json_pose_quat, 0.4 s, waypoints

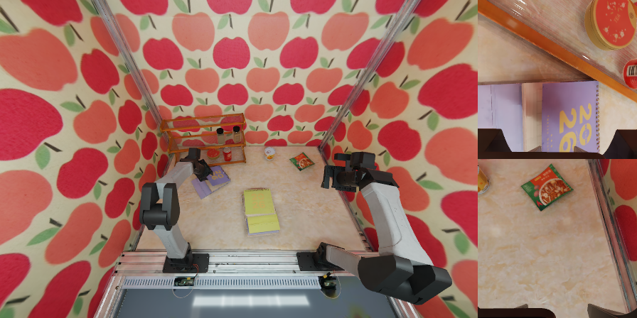R 267 -372 200, 55 -9 -83, -17 -98 0, 74. L 420 240 70, 47 -13 -87, 50 -78 38, 40. Camera -58 62 799, 65 0 -76, -1 -100 -1
{"right": {"position": [0.267, -0.372, 0.200], "rotation": [0.024, 0.953, -0.083, 0.289], "gripper": 0.074}, "left": {"position": [0.420, 0.240, 0.070], "rotation": [0.137, 0.920, 0.300, 0.210], "gripper": 0.040}}

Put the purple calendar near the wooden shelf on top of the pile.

{"right": {"position": [0.267, -0.372, 0.199], "rotation": [0.023, 0.953, -0.080, 0.291]}, "left": {"position": [0.427, 0.210, 0.094], "rotation": [0.278, 0.896, 0.296, 0.181], "gripper": 0.012}}
